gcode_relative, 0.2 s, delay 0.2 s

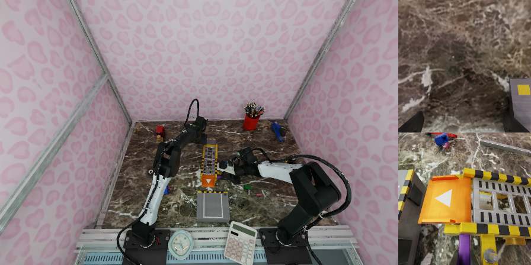R 266 -53 59, 4 76 -65, 100 -7 -2, 12. L 546 80 15, 42 -3 -91, -11 -99 -2, 84. Camera -122 59 876, 65 1 -76, -1 -100 -2

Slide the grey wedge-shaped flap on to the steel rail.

T1 G91 G1 X0.0 Y0.0 Z0.0 A0.0 B0.0 C0.0 S9.7
T2 G91 G1 X0.0 Y1.9 Z0.4 A0.0 B0.0 C0.0 S84.2
